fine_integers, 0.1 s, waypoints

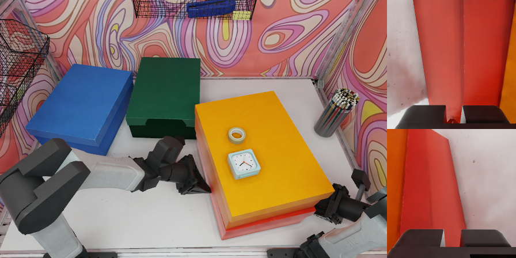R 139 -331 49, 60 62 -51, -3 -62 -79, 0. L 192 -50 59, 15 -79 -60, 7 -60 80, 0. Camera -110 3 768, 60 -1 -80, -2 -100 1
13853,-33103,4886,-21550,3783,-6966,0,19202,-4989,5925,22106,1549,1282,0

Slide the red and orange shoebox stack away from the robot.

13922,-33392,5079,-21574,3856,-7348,0,19955,-6437,6353,21955,1316,1754,0
